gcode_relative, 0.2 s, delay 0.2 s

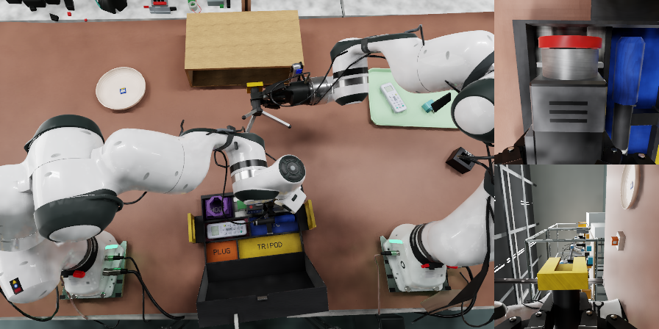R 442 -13 236, -14 99 2, 2 2 -100, 27. L 154 -37 43, -2 14 -99, -99 -10 0, 66. Camera -57 17 1048, 33 0 -94, -2 -100 0

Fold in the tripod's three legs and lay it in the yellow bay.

T1 G91 G1 X0.4 Y0.1 Z0.0 A0.0 B0.0 C0.0 S0.0
T2 G91 G1 X-0.2 Y0.2 Z0.3 A0.3 B0.2 C0.0 S78.7
